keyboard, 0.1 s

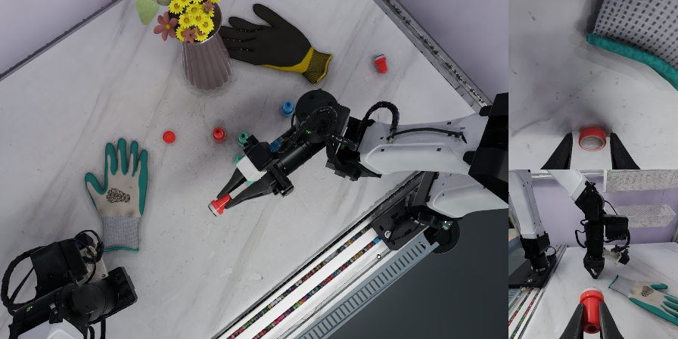R -39 586 61, -79 6 -60, -60 4 80, 17. L -259 755 -101, 0 100 -1, 89 0 46, 38. Camera 773, 0 98 18, 100 0 0

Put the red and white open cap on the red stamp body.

R> x14 L> f2 s1
